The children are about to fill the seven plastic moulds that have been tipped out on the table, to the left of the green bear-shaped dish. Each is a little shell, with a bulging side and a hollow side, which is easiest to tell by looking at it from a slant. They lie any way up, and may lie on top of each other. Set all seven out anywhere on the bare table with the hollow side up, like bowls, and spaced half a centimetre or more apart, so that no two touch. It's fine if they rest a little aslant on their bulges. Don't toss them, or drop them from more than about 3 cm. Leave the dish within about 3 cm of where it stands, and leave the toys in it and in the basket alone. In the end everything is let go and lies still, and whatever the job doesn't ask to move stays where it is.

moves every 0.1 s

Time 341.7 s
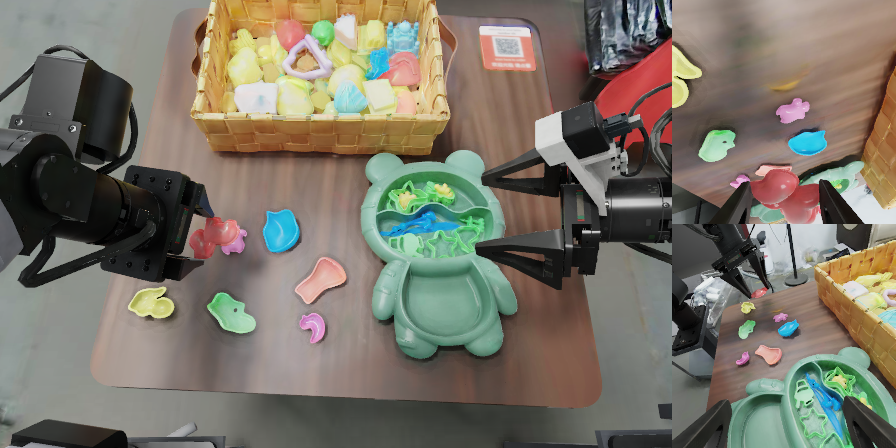C565 R535602299408536517523513596084 L466619300530592525521468592049

R491492502526487509500 L525477512535534486500
R491491502526487509500 L526476513537534487500
R492491501527488509500 L526475514539534488500
R492491501527488509505 L525474514541533489500
R492492500527488508505 L525472514543533489500
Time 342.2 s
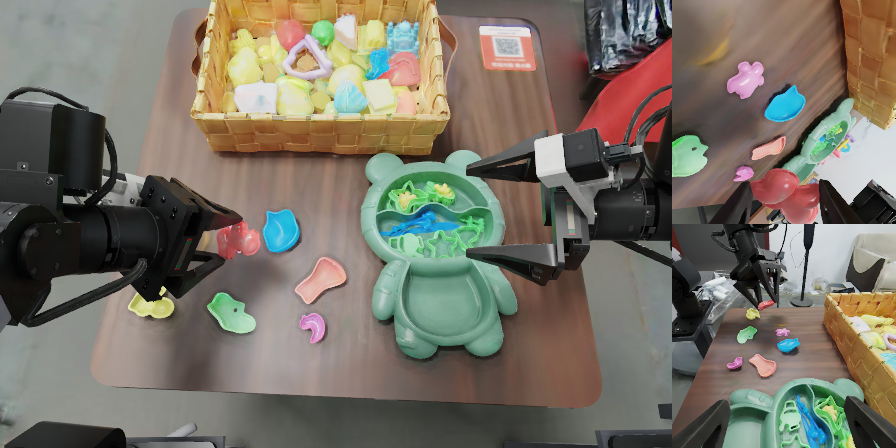C565 R532602299404524512510491599087 L474616299555575536543437565049

R492492500527488508500 L524470513545532490500
R492493499527489508500 L525469513546532490500
R492494497527489508500 L524468512548531491500
R492494497526489508500 L524467512549530491500
R492493497526489508500 L523466511550529492500
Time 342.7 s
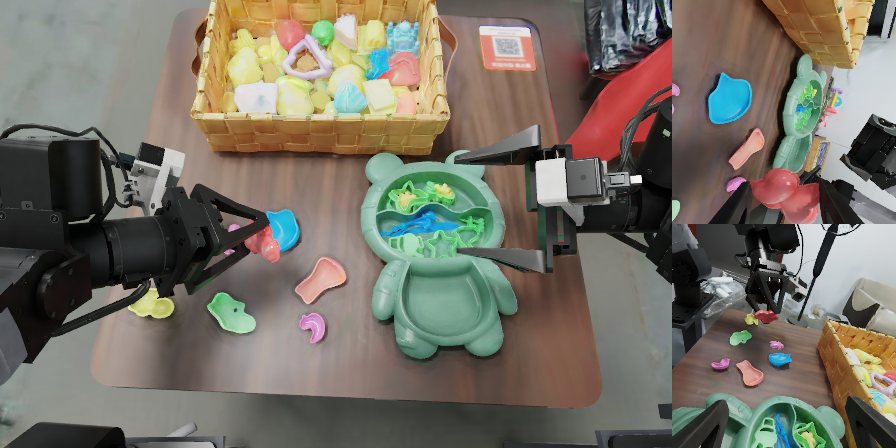C565 R530602300401514506501466594088 L482613299576552539549415520049

R492494496525490508500 L523466510551528492500
R491494496524490508500 L523468508551528493500
R490494495523491507500 L523469506552527493500
R490494495522491507500 L524467505553527493500
R490493496521492506500 L526467503554527493500
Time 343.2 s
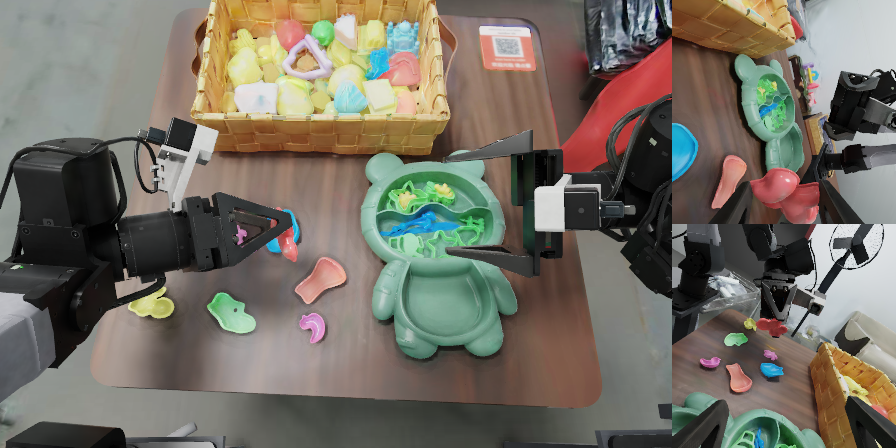C565 R527603299400506499496447585088 L489610300590529533540413469049

R490493497520492506500 L526466502554525493500
R490492498519493506500 L525467500553523493500
R488492499518494506500 L523467498550521493500
R487493499516495505500 L522468498548519493500
R485493499512496504500 L520470497544516493500
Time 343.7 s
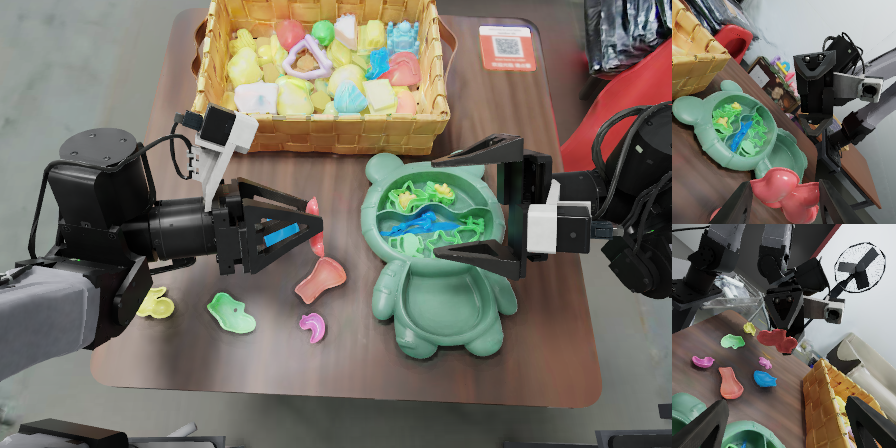C565 R524602297400502493494434575088 L497606300597512519522433429049

R484494500509497503500 L519472498541514494500
R484495501506499502500 L517473498537512494500
R485498503505500501500 L516474499534510494500
R486498505504501501500 L515476502528507495500
R487499507504502501500 L514476504523505496500
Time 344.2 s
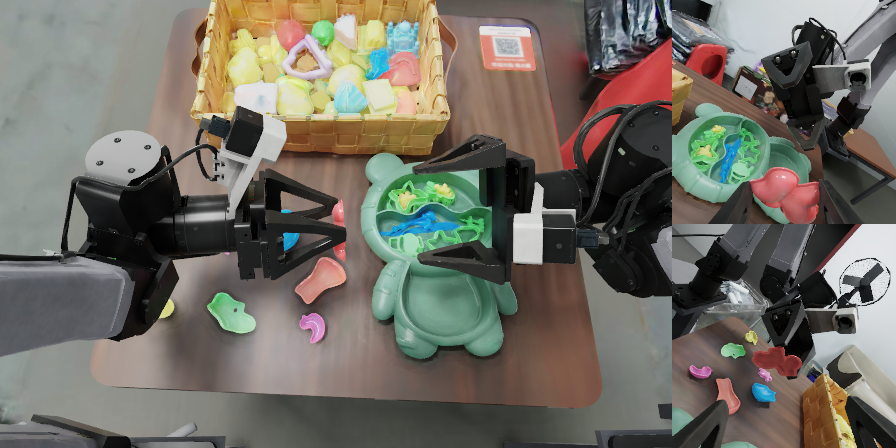C565 R520601295401500488491431572088 L503605298599505508510450414049

R491500508503503501500 L509477505519503496500
R493500508503504501500 L505480506516501497500
R495499509503504501500 L502483506515500497500
R495499508503504501500 L502483506514500497500
R495499508502503501500 L502483506514500497500
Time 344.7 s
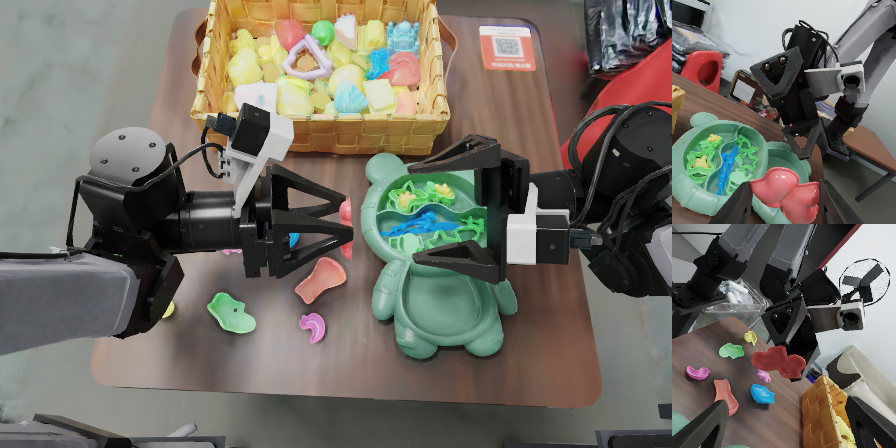C565 R519601295401500488491430571088 L505603298600504507508454412049

R495500508502503500500 L502484506513500497500
R495500508502503500500 L502484506513500497500
R495500508502503500500 L502485506513500498500
R495500507502503500500 L502485506512500498500
R496500507502503500500 L502485506512500498500
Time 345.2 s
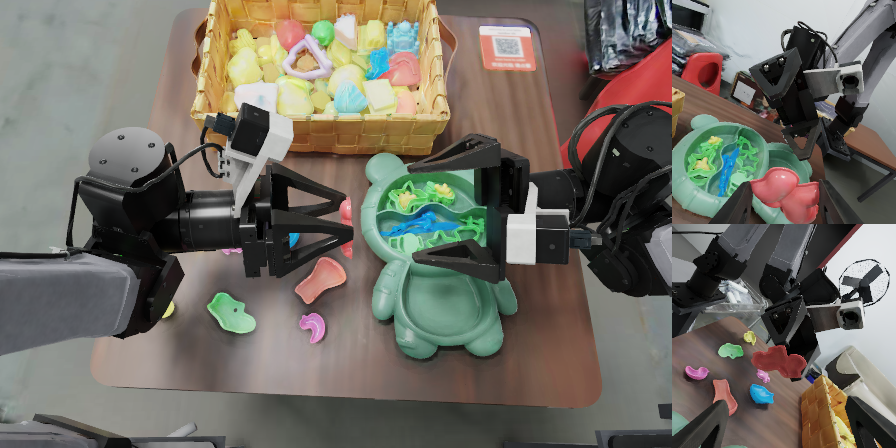C565 R519601295401500488491430571088 L505603298600504507508455411049

R496500507501503500500 L502485506511500498500
R496500507501503500500 L502485506511500498500
R496500507501503500500 L502485506511500498500
R496500507501503500500 L502485506511500498500
R496500507502503500500 L502485506511500498500
R496500506501503500500 L502487505510500498500
R497501505 L501490502508500498500
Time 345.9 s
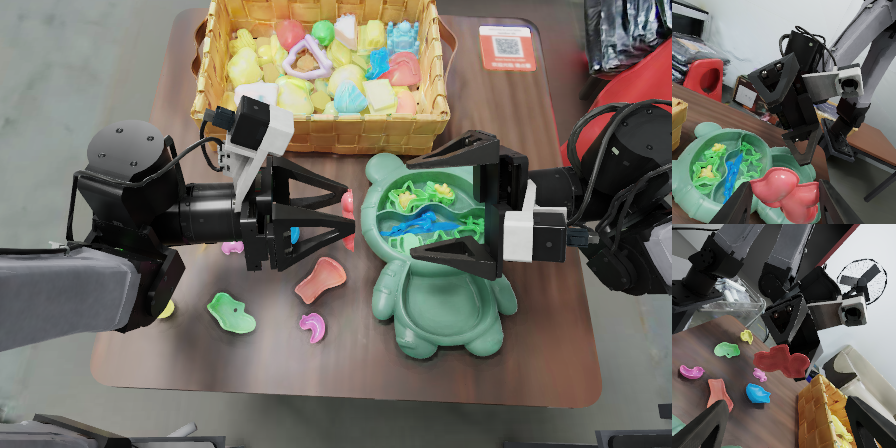C565 R518601296401500490493429570088 L505601299600503507507460409049

R497502504 L500492501506500498500
R498502503 L500494501505500499500
R498502503 L500495501504500499500
R498502503 L500496501503500499500
R498502503 L500496501503500499500
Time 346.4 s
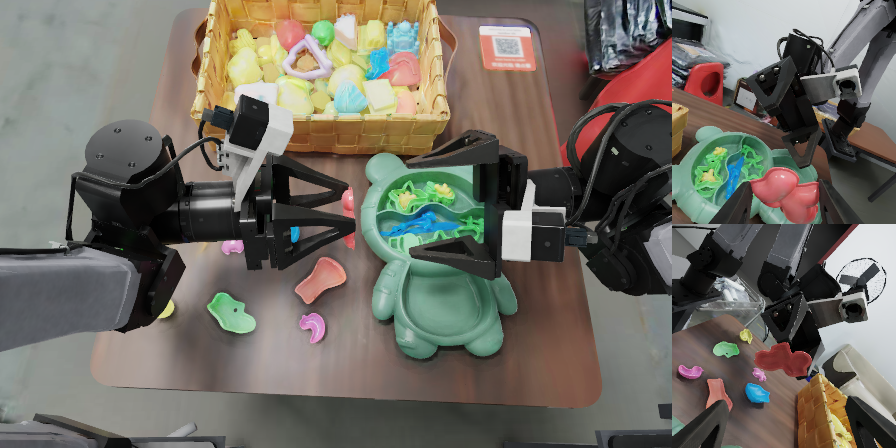C565 R518601297400500490493429570088 L505601299600502507507462408049

R498502503 L500495501503500499500
R498502503 L500496501
R498502502 L500496501
L500496501
L500496501
L500496501
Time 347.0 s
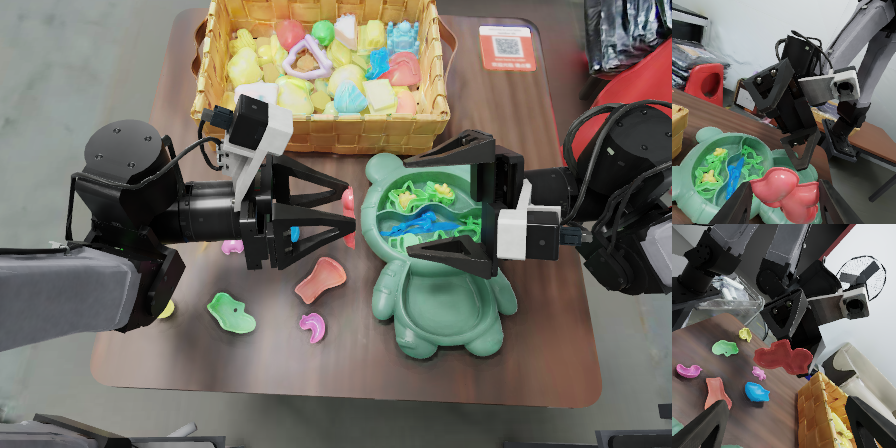C565 R518601297400500491493430571088 L505600299600502507507463407049

R493500499 L500496501
R485500498 L500497501
R474500497501500501500
R468500497
R469500498
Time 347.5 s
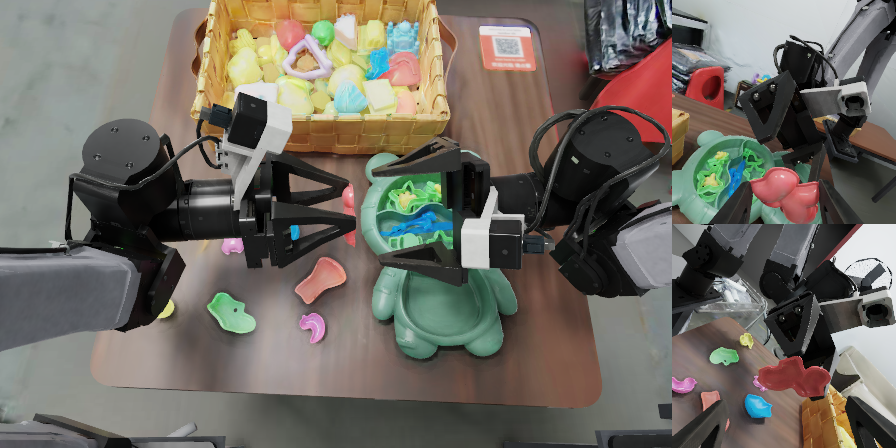C565 R509602295401501488491429570088 L505599299600501507507464407049

R473498500
R481497503500503501500
R486498504
R493499504
R497500503
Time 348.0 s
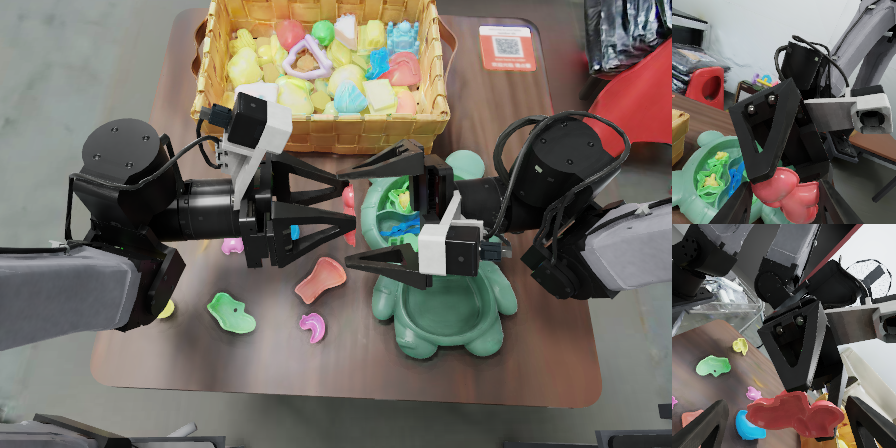C565 R502602294401500490493428569088 L505599299600501507507465407049

R499500502
hold
R500499501499500501495
R500499501499500501495
R500499501499500501494
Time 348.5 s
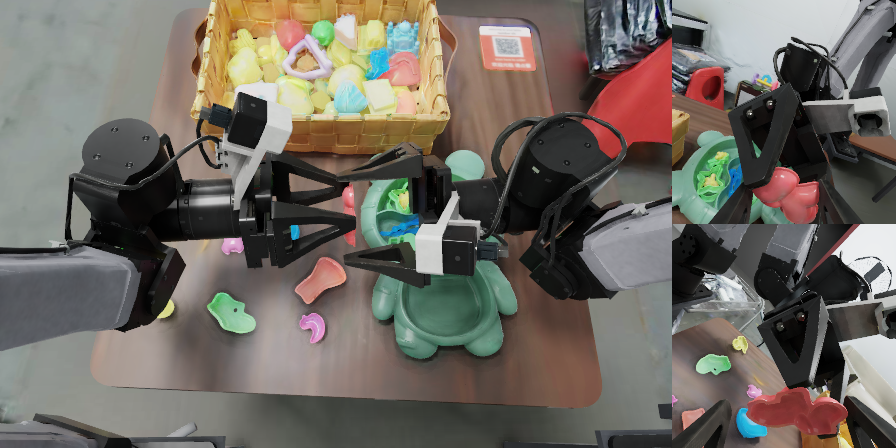C565 R502603295400501491493428569084 L505599299600501507507465407049

R500497500499500501494
R500496500499500501494
R500496500499500501494
R500496500499500501494
R500496500499500501494
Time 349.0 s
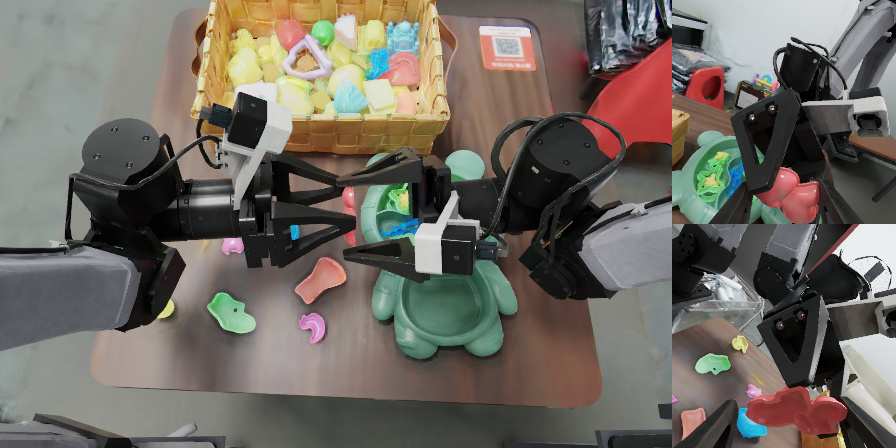C565 R502603295400501491493428569073 L505599299600501507507465407049

R500496500499500501494
R500497499499499501494
R501498499499499501494
R501498498499499501494
R501499498500499500494
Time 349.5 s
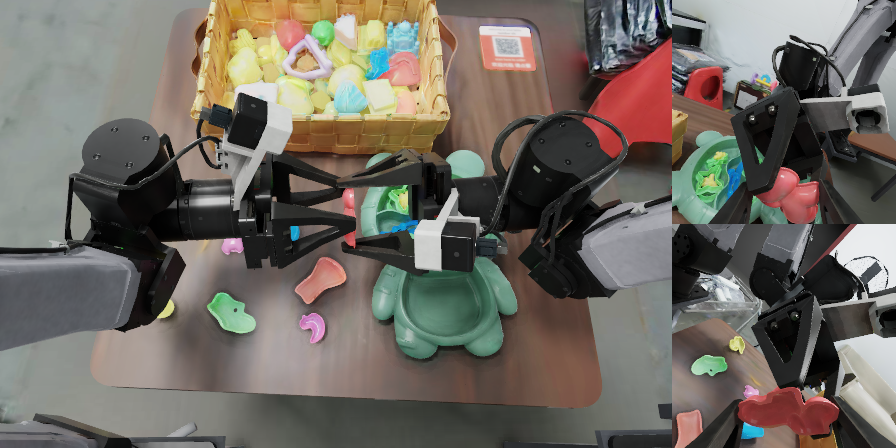C565 R501602296400500492494429570063 L505599299600501506506465407049

R501500498500499500494
R501500498500499500494
R501500498500499500495
R501500498500499500507
R501500498
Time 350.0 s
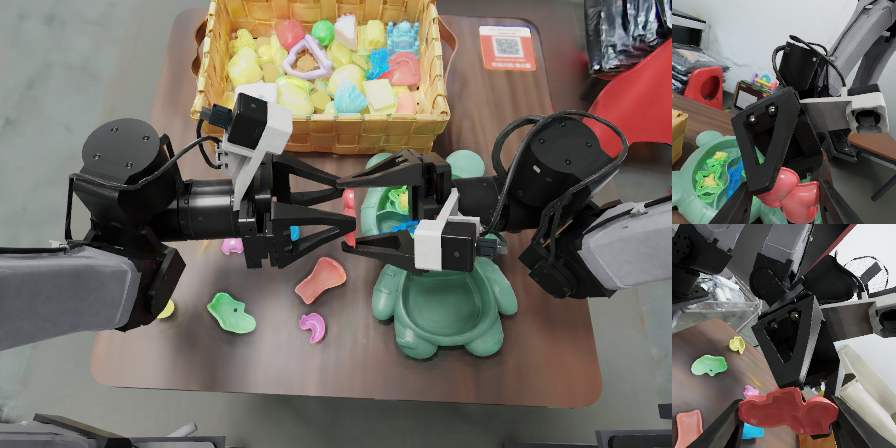C565 R501602296400500492494429570063 L505599299600501506506465407048

R501500498
R501500498
R501500498
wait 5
L500500500500500500516
L500500500500500500516
L500500500500500500511
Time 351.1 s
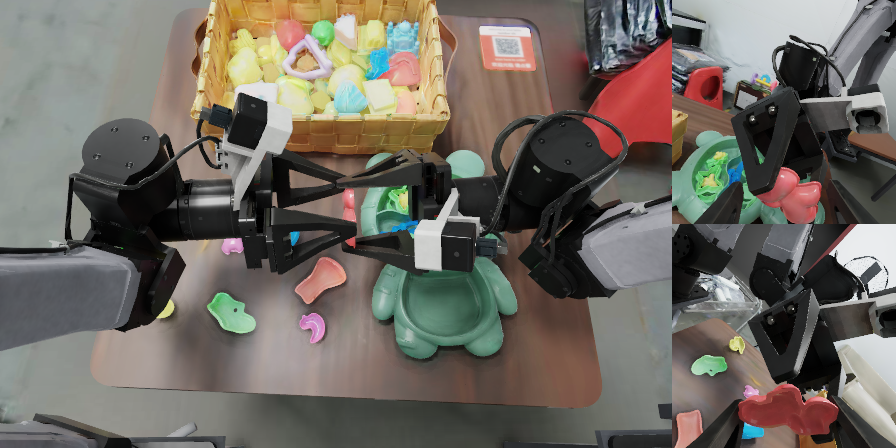C565 R501602296400500492494429570063 L505599299600501506506465407062

hold
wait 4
L486501500498498501500
L471501500495496501500
R505505508498501499500 L458503500483487504500
R510511516496502498500 L454510495471481507500
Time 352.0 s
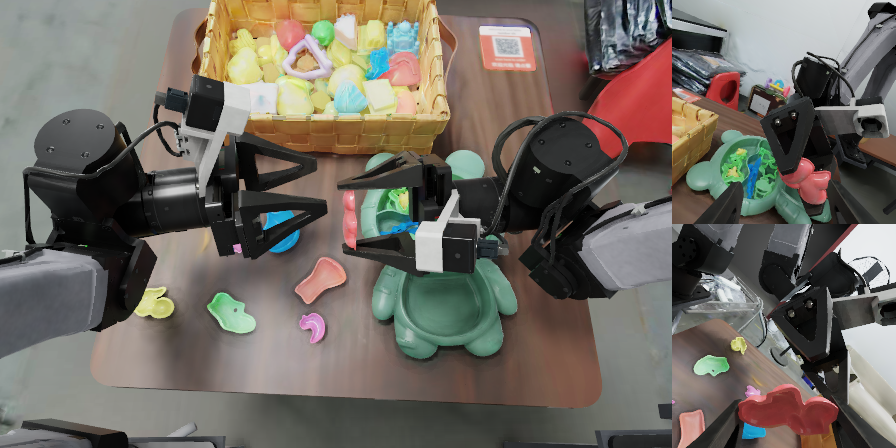C565 R502602295400500491494429570063 L496595303598502518517463409062

R506518522487508489500 L458519490460477510500
R501525527479514481500 L460531492451473511500
R494529526472519472500 L462540496444469512500
R491522530472523467500 L461540499443466514500
R491522528473525462500 L462537497444465515500
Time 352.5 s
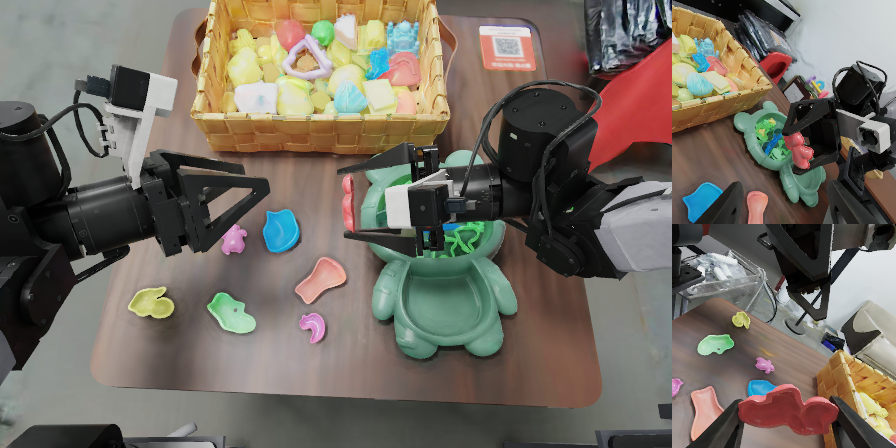C565 R500607303402521503491448585063 L481595305585527546551435444062

R494530523473525457500 L462537494445464516500
R500539519474525452500 L460537492445463517500
R505542515475524449500 L459535490447463518500
R509545513478522446500 L457534490448463520500
R513554510479520443500 L457534487448464522500
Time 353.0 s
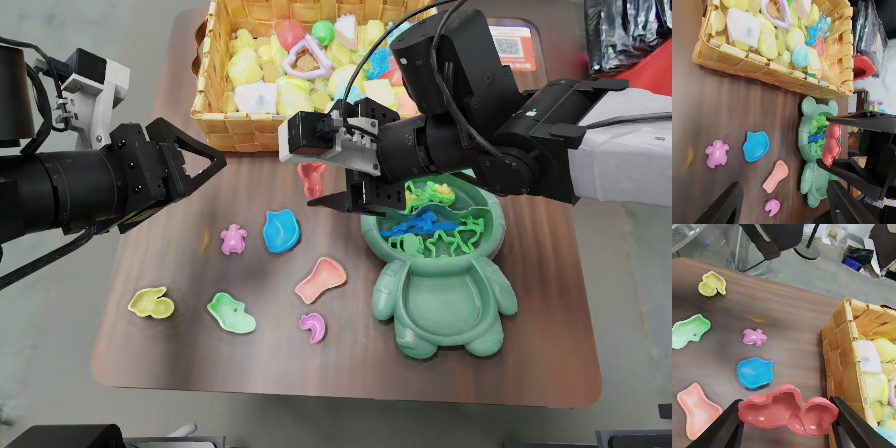C565 R492609312421560515495470595063 L469600309556564553574433504062

R520560505482517443500 L456532485450466524500
R525557500485514444500 L454529483452468525500
R528552497489511451500 L453526481456472525500
R528547497492508458500 L454524478459475524500
R529545495494506469500 L455520476465480522500
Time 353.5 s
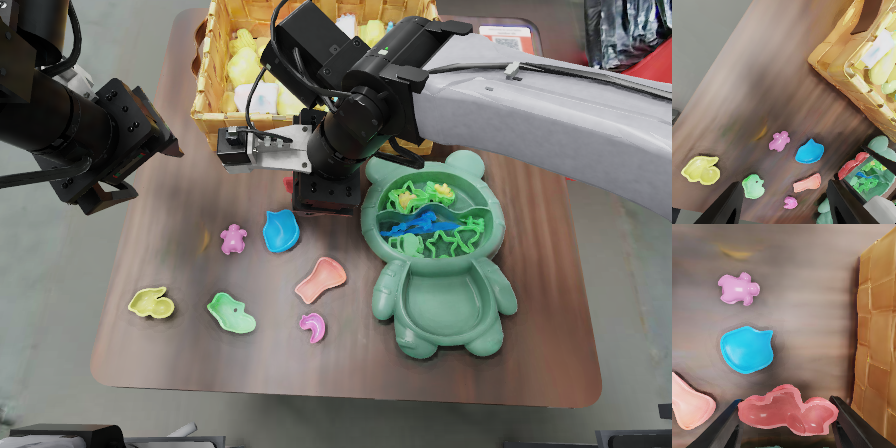C565 R489628317467594512497487599063 L453607314516596525575472559062

R527542495495504478500 L456516475468483520500
R523533495497503485500 L468511475476488514500
R517526497498502489500 L480507476482493509500
R514526497498502491500 L490505475487496505500
R513526497498502491500 L494504478489498503500
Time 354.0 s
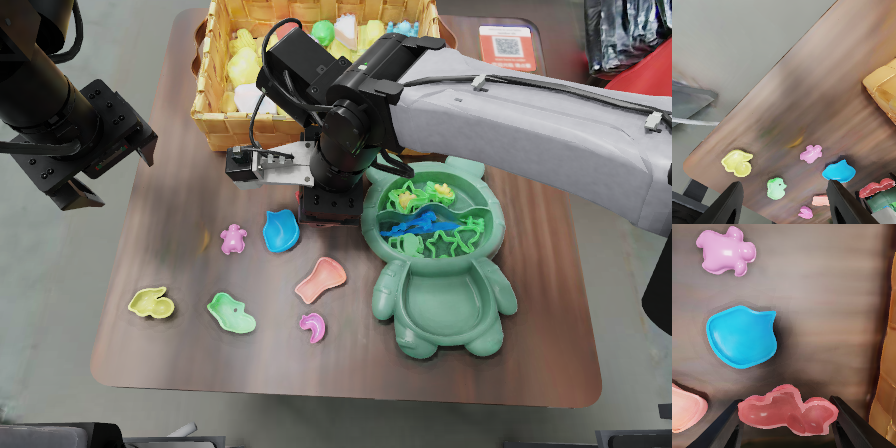C565 R493634316476597510498489599063 L445610313502599511571491570062

R512526497498501491500 L496504480490498502500
R511525498499501492500 L496504481490498502500
R510523499499501493500 L496504481490498502500
R509522499500501494500 L496504481490498502500
R507519501500501494516 L497504482490498502500
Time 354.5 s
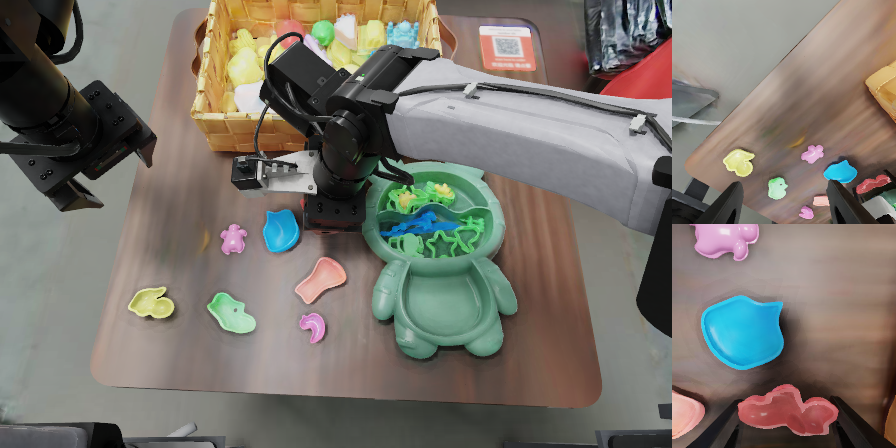C565 R494637315478597509498491600063 L445610312501599510570492571062

R507517501500501494516 L497504482490499501500
R506515501500501495510 L497504484491499501500
R506514501500501495500 L498504486492499501500
R506514501500501495500 L498504487493499501500
R507514501500501494500 L498504487493499501500
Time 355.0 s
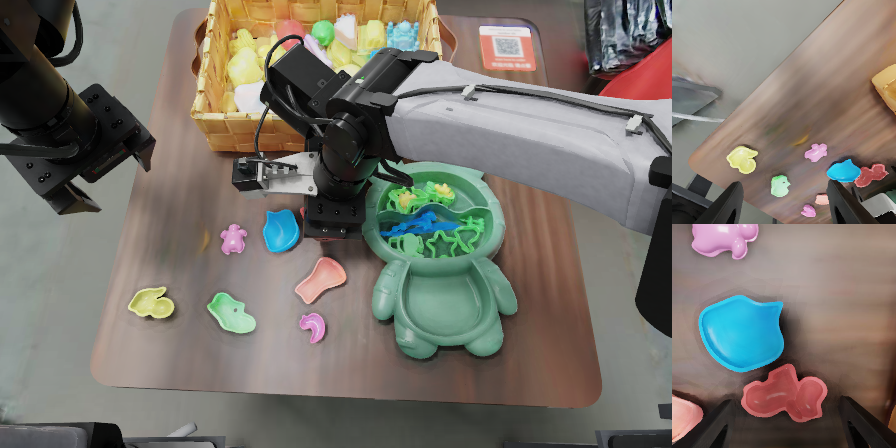C565 R494638315478597509498491600077 L444610311501600508570493571062

R507514501500501494500 L498504487493499501500
R507514501500501494500 L498504487493499501500
R507514501500501494500 L498504487493499501500
R507514501500501494500 L498503488493500501500
R506505500500501495500 L499503491495500500500
R504491500500501497500 L499502494496500500500
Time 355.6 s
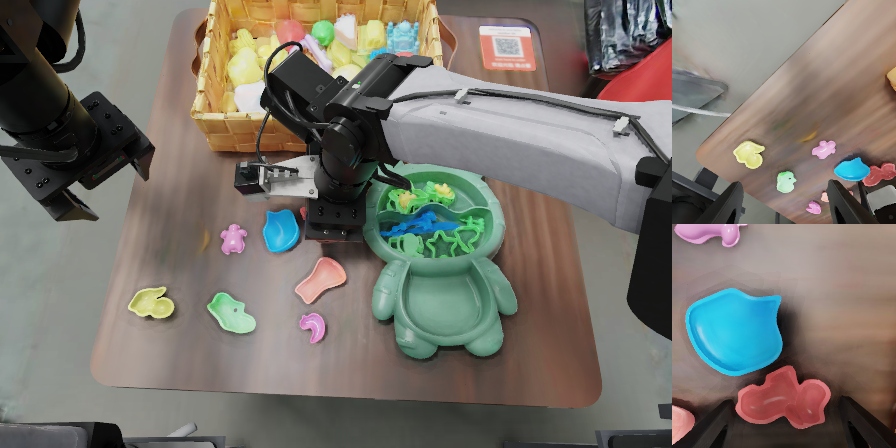C565 R495640316480598509498490599077 L444610309500600504569497572062

R503475500 L500501496
R502461499 L500501497
R512447494496509502500
R525440489493519506500
R546441480488531511500
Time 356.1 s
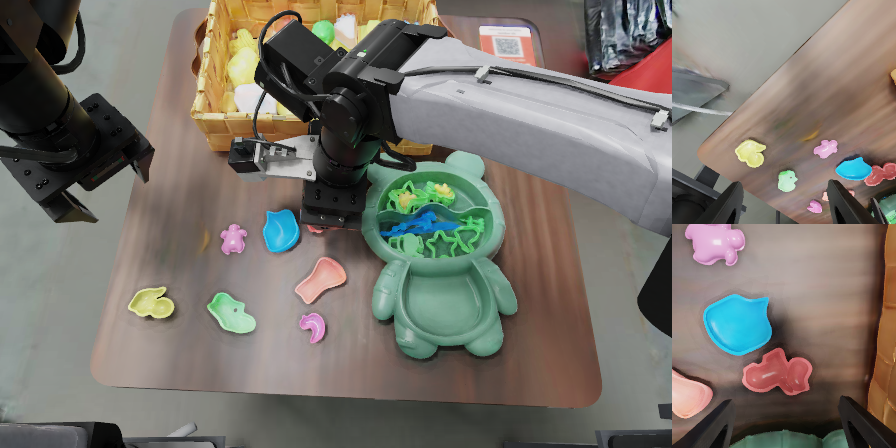C565 R497630315481598510508492599077 L444611308500600503569498572062

R557437476486539517500
R561443478485545523496 L512507499
R554451482485548526500 L524513500
R546461483485548529494 L542520500
R542465482485547530500 L554526500
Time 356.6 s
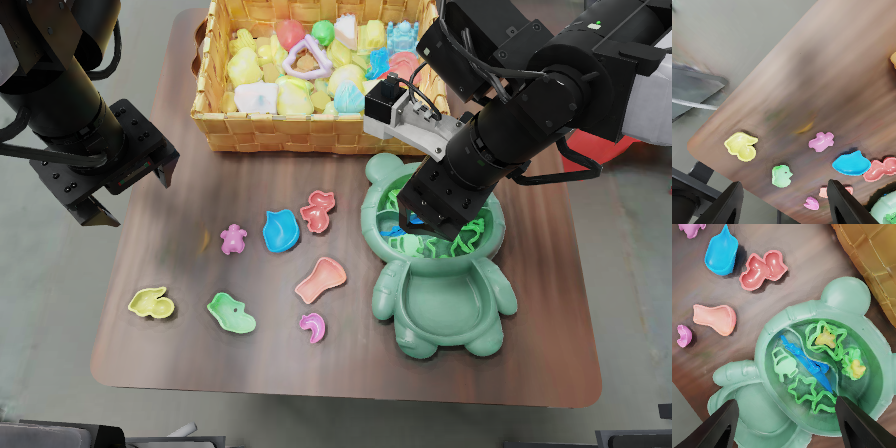C565 R524616308469595506561515578072 L452613307500600500571500571062

R541465483486543530500 L553532502
R540463485487540529500 L547534504503496499500
R536463486489533527500 L533537505504495499500
R533466485490527524500 L524537506504495499500
R526470485493518520500 L515533507504496499500
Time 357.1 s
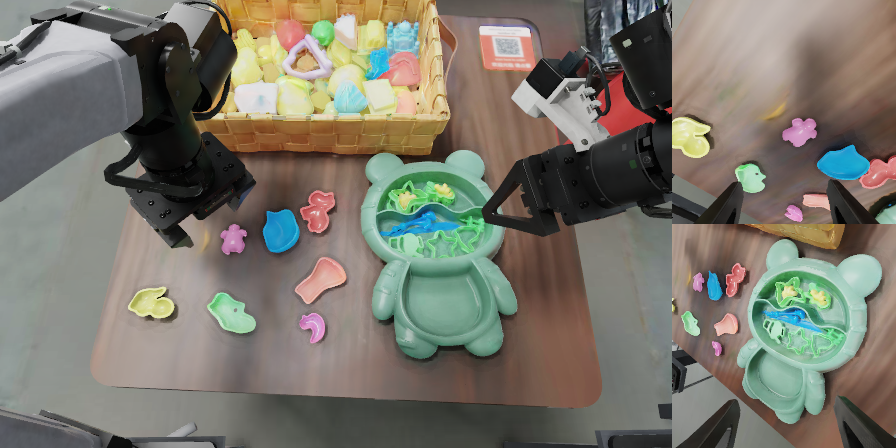C565 R543607304452587513583540539071 L466623306498600498571502571062

R521474485494512516500 L510529508504498499500
R511482485495505511500 L507519506504499498500
R504489485496501508500 L506512505504500499500
R499493486497499506500 L505508503503500499500
R499493487498499505500 L504507501
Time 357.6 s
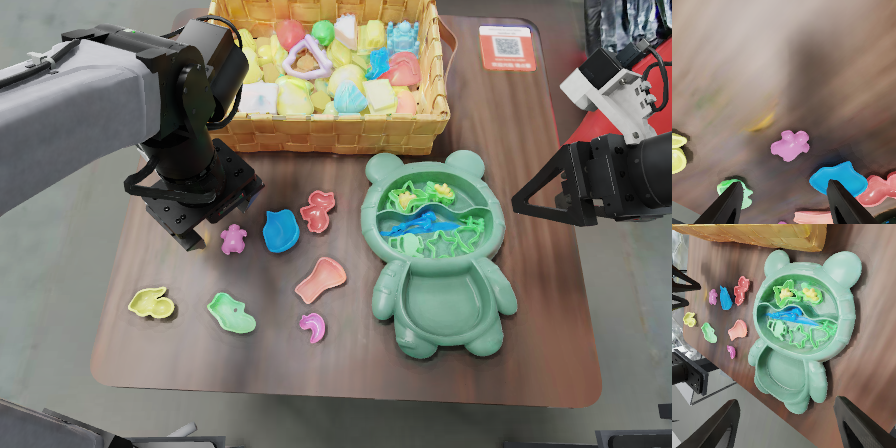C565 R549602304445582516582549528071 L467629308499600501569500573062

R499492489499499505500 L504507500
R499492489499499505500 L503507500
R500492489499498505500 L503507499
R500491489499498505500 L503507499
R500491490500498504500 L503507499
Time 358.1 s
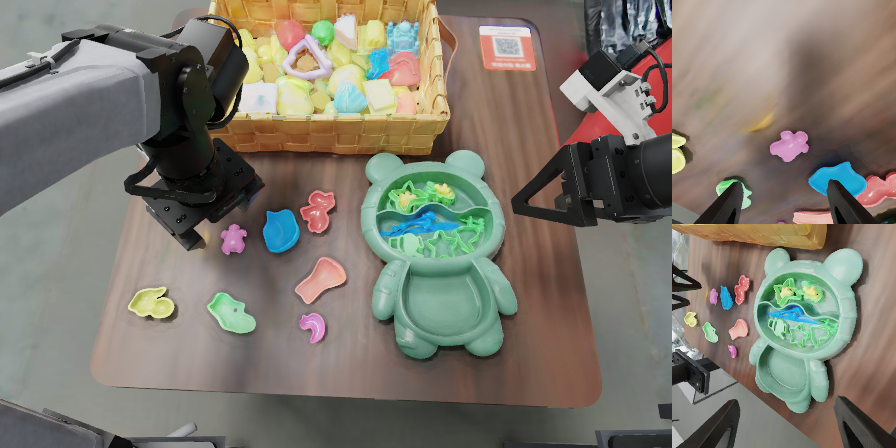C565 R549602303445582516582550527071 L467629308499600501568500573062

R500491490500499504500 L503507499
R500491491500499504500 L503507499
R500491491500499504500 L503506500
R499491491500498504500 L503503501
R499491491500498504500 L502502501
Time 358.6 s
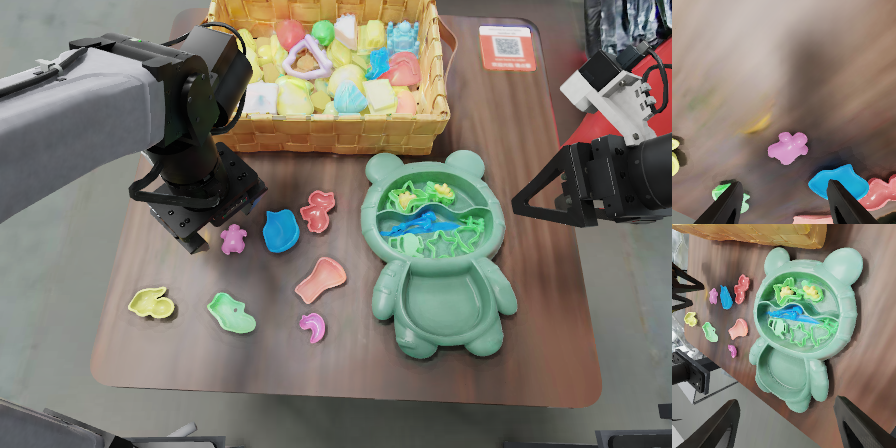C565 R549602303445582516582550527071 L468630308499600502569499573062

R500491491500498504500
R500491491500499504500
R499491491500499504500
R499491491500499504500
R499491491500498504500
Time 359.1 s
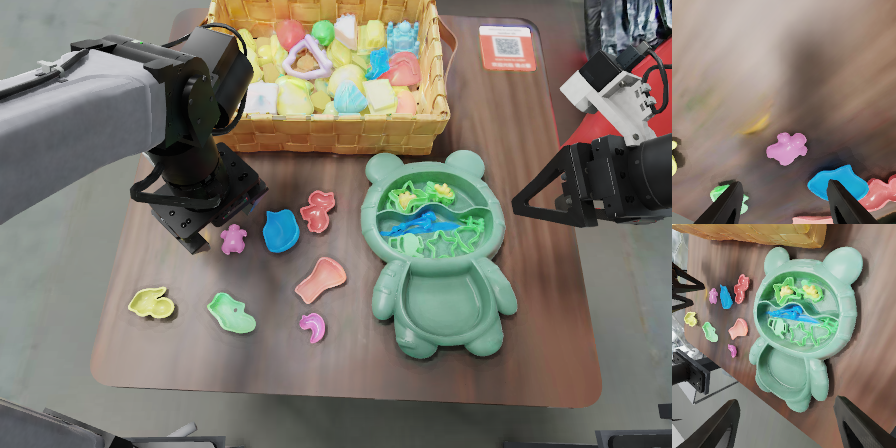C565 R549603303445582515582550527071 L468631308499600502569499573062

R500491491500498504500
R499491491501498504500
R499491491500498504500
R499491491501498504500
R499491491501498504500
R499491491500498504500
R499491491500498504500 L499500501
R499491491501498504500 L499503502
R499491491501498504500 L498505503
R499491491501498504500 L498507504
R499491492501498504500 L497510503
R499491492501498504500 L497513503
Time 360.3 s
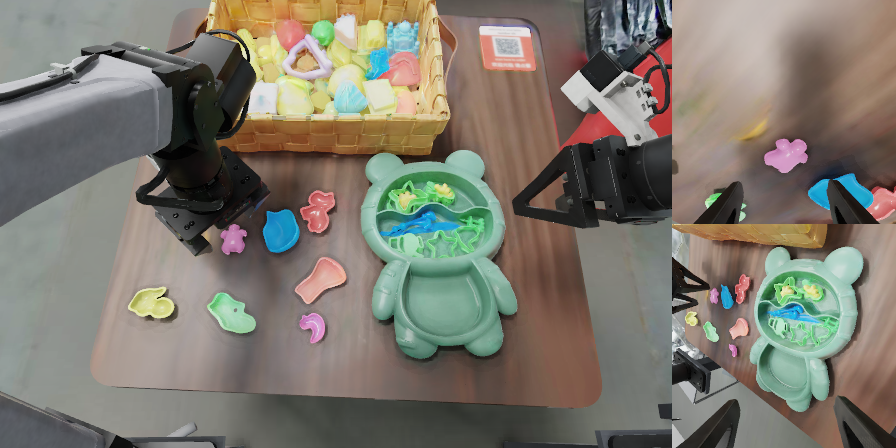C565 R549602303445582516582550527071 L468633308499600501569500572062

R499492492500498504500 L498515502
R500494492500499503500 L498515503
R500495493499499503500 L499512504
R500495493500499503500 L498511505
R500495493500499503500 L499512505
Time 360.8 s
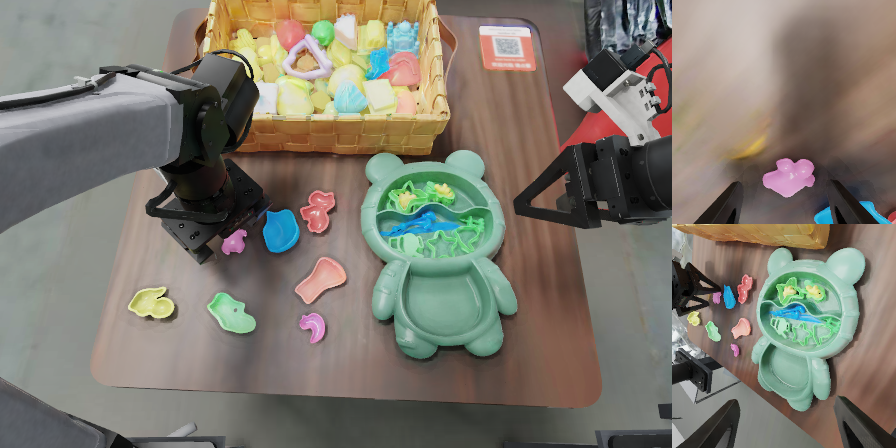C565 R549601303444581516582551527071 L468639308499600501569500572062

R500495493499499503500 L498511504
R500495494500499503500 L498509504
R500495494500499503500 L498507504
R500495494500499503500 L498507503
R500495494500499503500 L498507503
R500495494500499503500 L498507503
